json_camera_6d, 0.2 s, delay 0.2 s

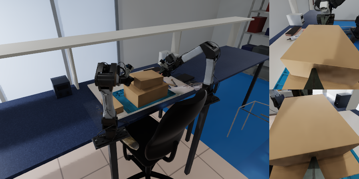R 193 -110 1344, -83 53 -16, -42 -42 81, 0. L -13 -75 1219, 68 -7 73, 69 41 -60, 0. Camera 745, 0 -86 -51
{"right": {"position": [0.193, -0.110, 1.344], "rotation": [-0.361, -0.737, -0.571, -0.417, -0.420, 0.806], "gripper": 0.000}, "left": {"position": [-0.013, -0.075, 1.219], "rotation": [0.255, -0.909, -0.331, 0.685, 0.411, -0.601], "gripper": 0.000}}

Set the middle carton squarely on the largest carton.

{"right": {"position": [0.186, -0.105, 1.331], "rotation": [-0.284, -0.744, -0.604, -0.491, -0.428, 0.759], "gripper": 0.000}, "left": {"position": [0.004, -0.041, 1.221], "rotation": [0.253, -0.922, -0.292, 0.653, 0.386, -0.652], "gripper": 0.000}}
